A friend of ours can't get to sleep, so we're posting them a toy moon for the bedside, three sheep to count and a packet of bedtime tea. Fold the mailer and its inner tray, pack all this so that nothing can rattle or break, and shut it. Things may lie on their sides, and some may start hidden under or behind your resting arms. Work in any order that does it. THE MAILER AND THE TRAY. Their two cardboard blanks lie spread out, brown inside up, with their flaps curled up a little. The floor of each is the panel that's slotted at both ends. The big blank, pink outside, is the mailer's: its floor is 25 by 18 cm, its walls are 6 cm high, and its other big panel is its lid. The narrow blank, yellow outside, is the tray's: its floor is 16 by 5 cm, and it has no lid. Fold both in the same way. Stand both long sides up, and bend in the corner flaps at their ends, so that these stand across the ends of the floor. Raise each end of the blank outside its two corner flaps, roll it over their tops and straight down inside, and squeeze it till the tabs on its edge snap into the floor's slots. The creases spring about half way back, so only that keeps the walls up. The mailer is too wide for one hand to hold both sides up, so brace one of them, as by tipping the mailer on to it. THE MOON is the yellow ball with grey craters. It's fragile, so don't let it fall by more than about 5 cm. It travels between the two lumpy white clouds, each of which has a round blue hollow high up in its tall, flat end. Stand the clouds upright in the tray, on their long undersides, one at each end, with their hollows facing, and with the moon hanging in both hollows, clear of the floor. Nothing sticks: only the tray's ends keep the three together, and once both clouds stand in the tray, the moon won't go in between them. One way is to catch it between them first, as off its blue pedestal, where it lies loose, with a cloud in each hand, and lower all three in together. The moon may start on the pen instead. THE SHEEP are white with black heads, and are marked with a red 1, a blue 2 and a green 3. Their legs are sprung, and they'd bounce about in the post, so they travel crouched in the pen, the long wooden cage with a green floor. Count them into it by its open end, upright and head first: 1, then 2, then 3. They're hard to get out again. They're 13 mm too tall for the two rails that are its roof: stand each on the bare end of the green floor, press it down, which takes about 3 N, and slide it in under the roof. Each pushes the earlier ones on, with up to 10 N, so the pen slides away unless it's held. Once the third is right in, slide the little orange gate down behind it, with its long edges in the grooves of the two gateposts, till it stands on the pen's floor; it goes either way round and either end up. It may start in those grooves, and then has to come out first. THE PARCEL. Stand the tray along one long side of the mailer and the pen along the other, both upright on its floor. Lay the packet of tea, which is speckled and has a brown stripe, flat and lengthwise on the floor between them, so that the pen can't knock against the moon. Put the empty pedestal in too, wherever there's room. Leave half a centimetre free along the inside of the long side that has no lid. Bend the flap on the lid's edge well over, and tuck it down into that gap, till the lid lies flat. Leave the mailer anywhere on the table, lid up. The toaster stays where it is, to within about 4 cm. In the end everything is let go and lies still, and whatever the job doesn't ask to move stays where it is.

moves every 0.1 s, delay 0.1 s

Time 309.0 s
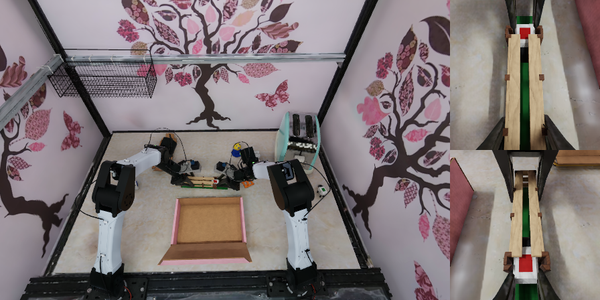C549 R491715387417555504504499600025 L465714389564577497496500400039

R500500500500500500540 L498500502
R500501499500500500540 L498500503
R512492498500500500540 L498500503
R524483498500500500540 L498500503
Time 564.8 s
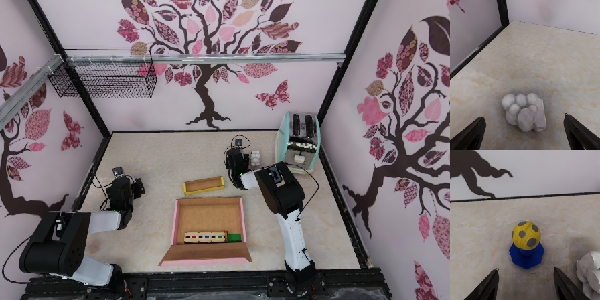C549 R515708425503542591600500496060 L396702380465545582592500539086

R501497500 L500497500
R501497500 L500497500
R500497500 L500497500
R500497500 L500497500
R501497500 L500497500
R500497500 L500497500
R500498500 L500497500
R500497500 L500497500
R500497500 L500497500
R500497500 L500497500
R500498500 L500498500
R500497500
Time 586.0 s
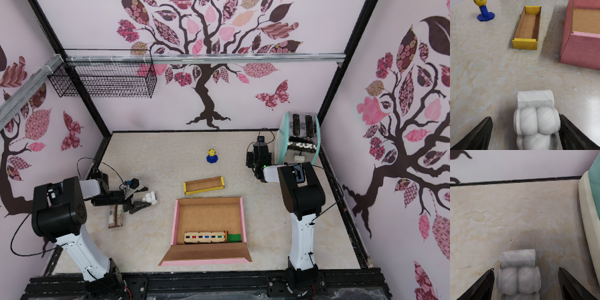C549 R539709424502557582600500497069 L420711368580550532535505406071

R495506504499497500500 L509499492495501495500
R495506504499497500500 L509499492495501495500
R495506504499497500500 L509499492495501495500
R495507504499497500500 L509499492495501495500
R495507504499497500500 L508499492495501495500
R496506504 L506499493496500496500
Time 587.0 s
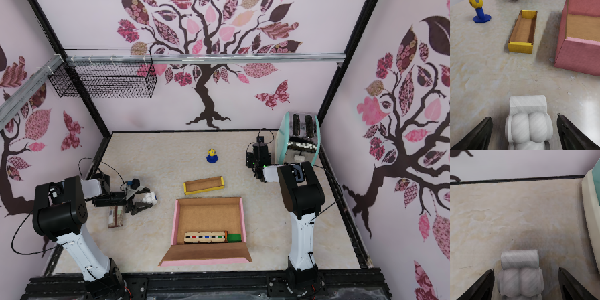C549 R539710424501557582600500498069 L422711367583548530534501406071

R497503503 L501499498
R497503503 L501499498
R497503503 L501499498
R497503503 L501499498
R497503503 L501499498
R498502502 L501499498
L501499498
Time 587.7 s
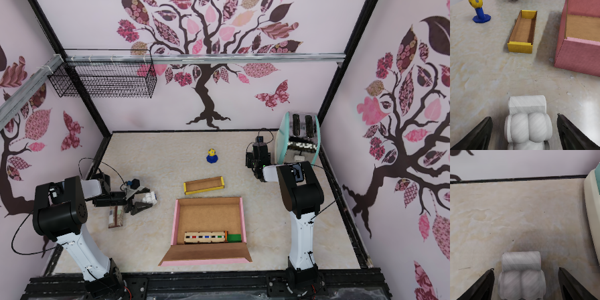C549 R538711425500558582600500499069 L422711367583548530534500406071

L501499498
L501499498
R499499500500500500460 L501499499499500500460
R500500500500500500460 L501499499499500500460
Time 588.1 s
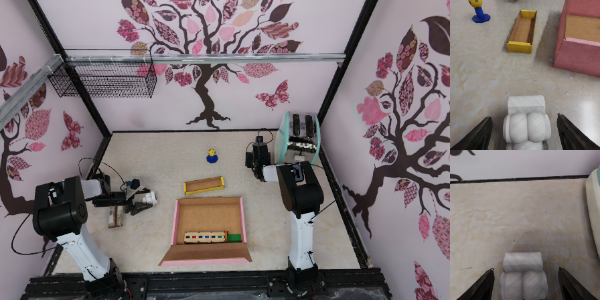C549 R538711425500558582600500500050 L422711366583548529534499406050

R500500500500500500468 L500499499500500500467
R500500500500500500484 L500499500500500500485
R500500500500500500484 L500499500500500500485
R500500500500500500485 L500499500500499500485
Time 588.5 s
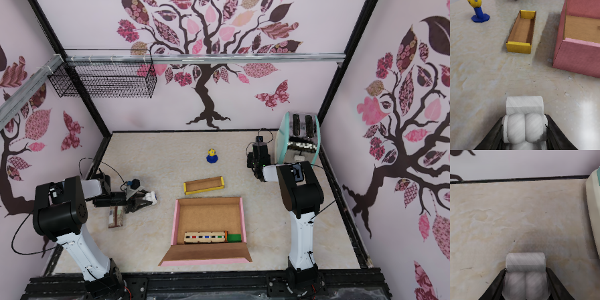C549 R538711425500558582600500500042 L422711366583548529534498406042

hold
hold
hold
hold
R500477499 L499476501
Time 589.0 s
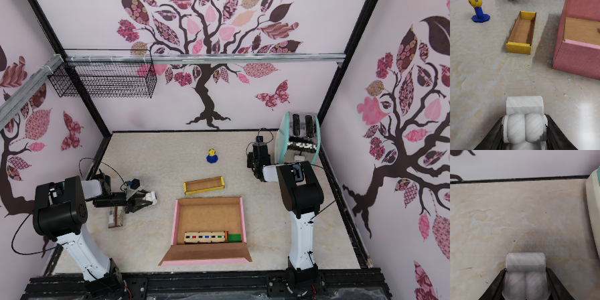C549 R538711425500558582600500500042 L423711366583547529535497406042

R500454499 L499453500
R499445498500499500490 L500444502
R498440497502497500490 L501445505502501502490
R495450493502490499490 L507462507500503501490
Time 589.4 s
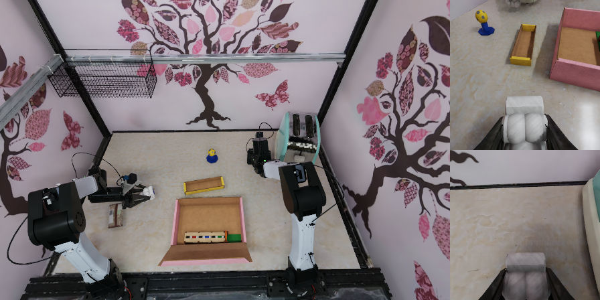C549 R537698426499557582600500501042 L423695368583547531534502406042

R492466489501483498490 L511474508499504500490
R487478486500477496490 L516482515500505501490
R482480485501474496490 L518487521501504501490
R476482482502472496490 L518493524502504501490
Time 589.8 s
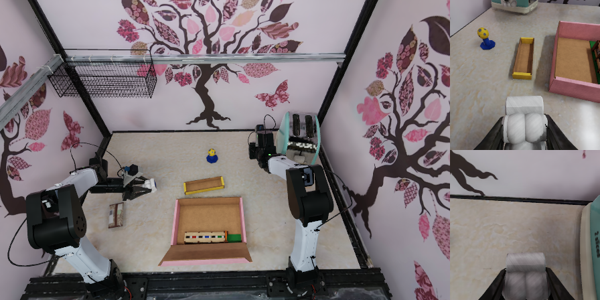C549 R536693425487557581599498517042 L428690370584547527529503404042

R472485480503471497490 L516498526502503501490
R473488479503471497490 L514500528504503501490
R474491480503471497490 L513498529505503502490
R476490481503471497490 L514497530506504502490
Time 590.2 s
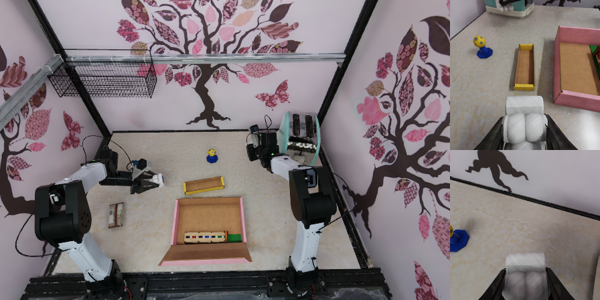C549 R529692422467555577590495542042 L434690376586546523524503403042

R477490480503471497490 L514497530506504502490
R476490480503470497490 L515498530506504502490
R475489482504470497490 L515499529506504502490
R475489483504470498490 L515499529506504502490
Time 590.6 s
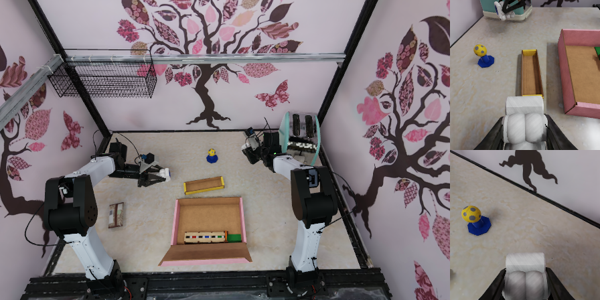C549 R522690419448554566574489567042 L441689384587546519518506402042

R475494482503470498490 L515499529506503502490
R476501481501470497490 L515499529506503502490
R477506479499470497490 L515499529506503502490
R475507477498471497490 L515500530506504503490
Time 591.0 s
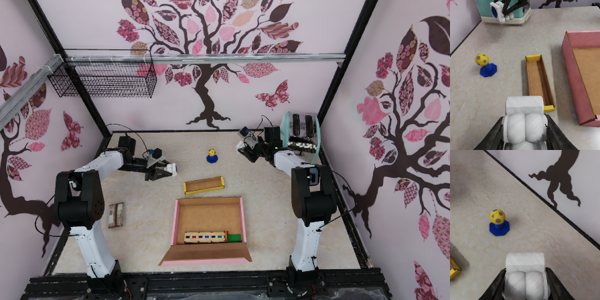C549 R517688417435553555555483582042 L446689389588545516514509401042

R474506475498471497490 L515500530506504503490
R473507475498471497490 L517501530506504503490
R472508476498470497490 L519503530505504503490
R473510478497470498490 L521505531504504503490
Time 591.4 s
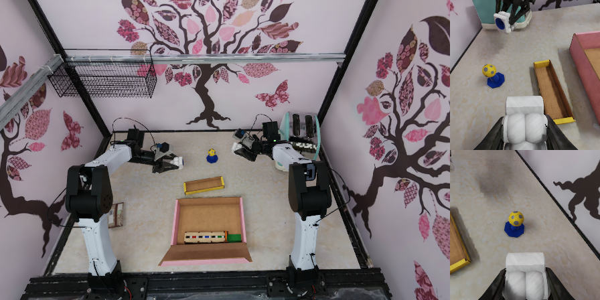C549 R511688416425555537529477593042 L454688399589544513507516401042

R473512478496469498490 L522508532504503503490
R477514480496472498490 L522511531504502503490
R480515481497475498490 L521513530505502503490
R482517487498482499490 L523516534508500503490
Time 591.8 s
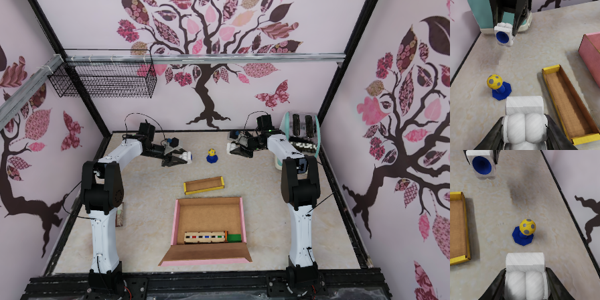C549 R506691418421557521506472596042 L462690406589544510502518402042

R483519494500488501490 L524518537511499503490
R486514493499493502490 L517514531510498503490
R487516499498495502490 L512515532509498503490
R487515505498496502490 L507515533507497502490
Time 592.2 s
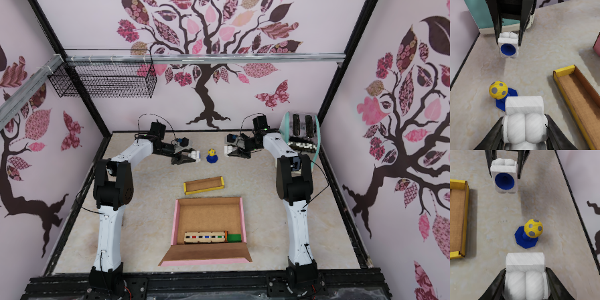C549 R503696420420557519500469595042 L469695412589545511501522402042

R488514505497497502490 L504513530507497502490
R490517502496497502490 L501518526505497502490
R491515499495497502490 L500517523504498503490
R491512500496497502490 L500515524505498502490
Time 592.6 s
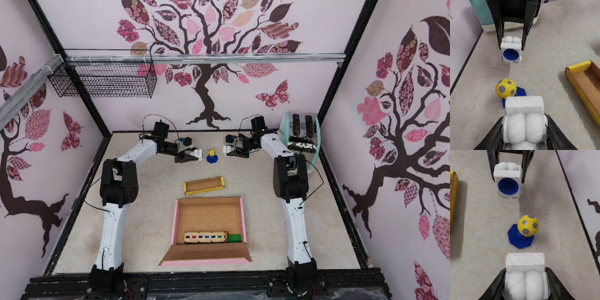C549 R502700424420557519499468595042 L469699417589544512502523403042

R492510496495497502490 L499512519504498502490
R492509494495498502490 L498512515503498502490
R492508493495498502490 L498511515504498502490
R492509494495498502490 L498510516504498502490
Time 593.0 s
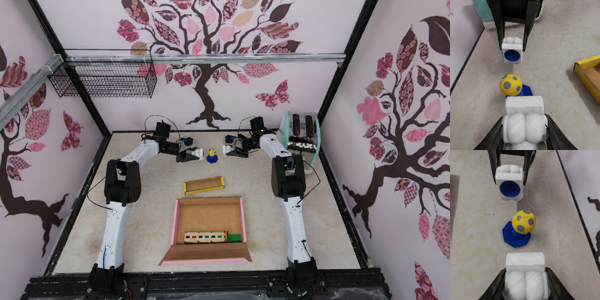C549 R502703426420557519499467595042 L470702420589544512502524403042

R492510496495498502490 L498511516504498502490
R493511496494498502490 L498511517504498502490
R493509495494498502490 L498511516504498503490
R493507492494498502490 L497509513503498503490
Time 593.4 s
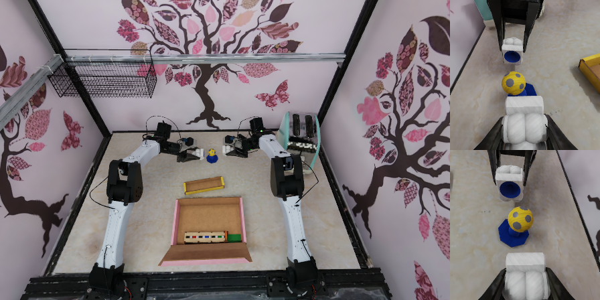C549 R502705428420557519499467594042 L470704422589544513502525403042

R493505489494498502490 L497508511503498503490
R494503489494498502490 L497506509503498502490
R494503488494498502490 L497506509503498502490
R494503488494498502490 L497506509503498502490
R494503489494498502490 L497506509503498502490
R494503488494498502490 L497506509503498502490
R494503489494498502490 L497506509503498502490
R494503488494498502490 L497506508503499502490
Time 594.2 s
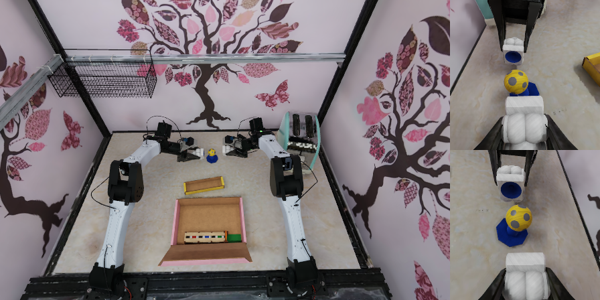C549 R502705429420557519499467594042 L470705423588545514502525403041

R494503488494498502490 L498505507
R494503488494498502490 L499501505
R494503488494498502490 L499498503
R494503489494498502490 L499497502
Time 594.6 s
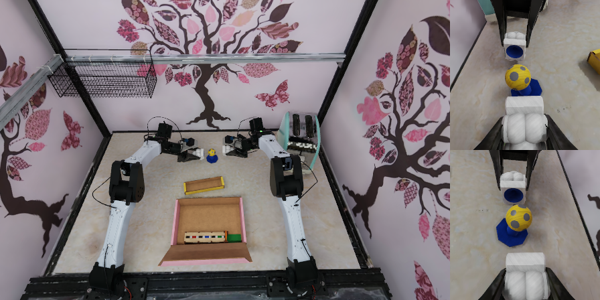C549 R502705428420557519499467594042 L470706424588545515503526403041

R494503489494498502490 L499498502
R495504490494498502490 L499498501
R496503491495498501490 L499498501
R496503492495499501490 L499499501
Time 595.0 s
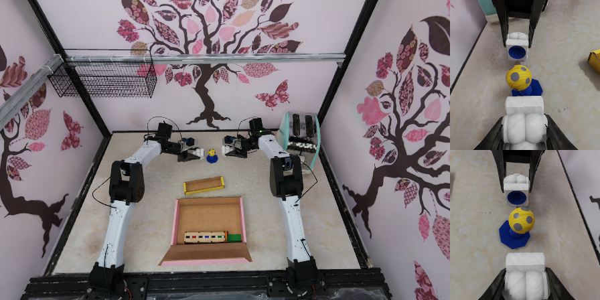C549 R501705427419556517499468595042 L470706424588545515503526403041

R496503494496499501490 L499499501
R496503494496499501490 L499499501
R496503494496499501490 L499499501
R496503494496499501490 L499499501
R497503495497499501490 L499499501
R497503494497499501490 L499499501
R497503495497499501490 L499499501
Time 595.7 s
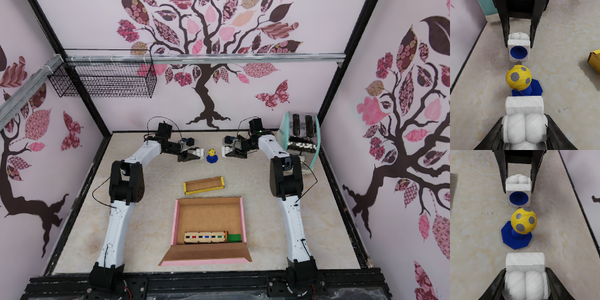C549 R501705427419556517498469595042 L470706424588545515503526403041

R498503496497499501490
R498503496497499500490
R498503496
R498502497
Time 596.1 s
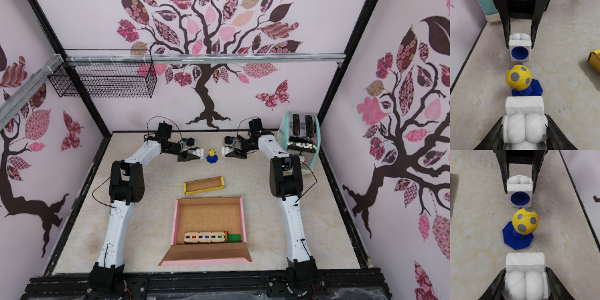C549 R501706426419556516498471596042 L470706424588545515503526404041

R498500497
R498500498
R498500498
R498500498
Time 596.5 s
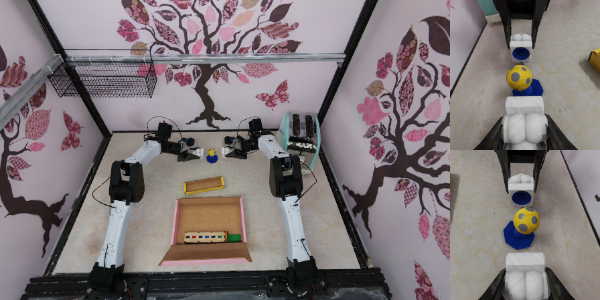C549 R501706426419556515498471596042 L470706424588545515502528404041

R498501498
R498501498
R496501499 L500501501
R494502501 L501502503
R492502502 L501504504
R491503502 L501507503
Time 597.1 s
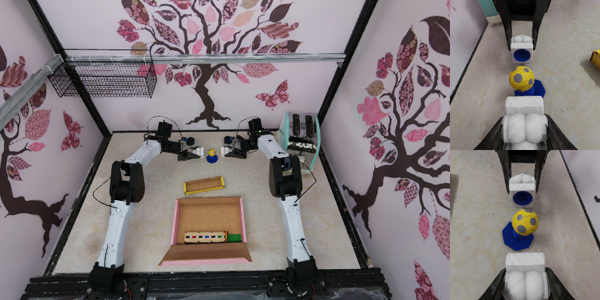C549 R500706427419556516498470595042 L470705425588545515502529404041

R491503501 L502507501
R492503500 L503506501
R493502500497501500490 L505504500
R493502499497501500490 L506502500
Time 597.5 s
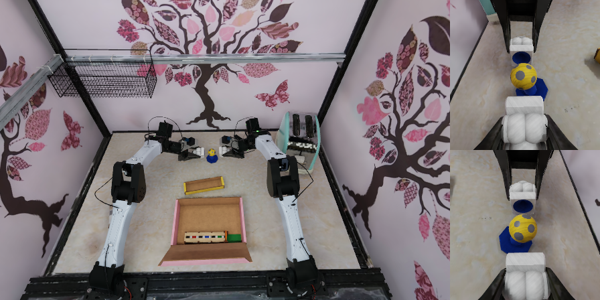C549 R497706428418556515497470595042 L470707426588545515502528404041

R495502499 L505502499
R497502499 L505502499
R498502500 L504501500
R499502501 L503501500
